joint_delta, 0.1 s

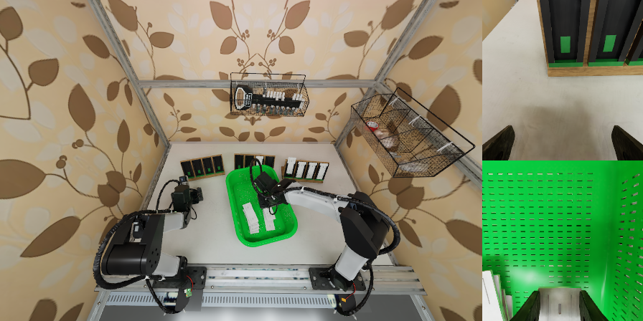R joints 43 105 71 -39 8 29, 303 -51 49, 30 9 -95, 24 -97 -2, 38. L joints 1 87 22 31 -10 -7, 361 340 43, 80 19 -56, 22 -97 -2, 94. Camera -47 61 792, 63 1 -77, 1 -100 -1

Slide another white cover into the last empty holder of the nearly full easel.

R508513486494500509495
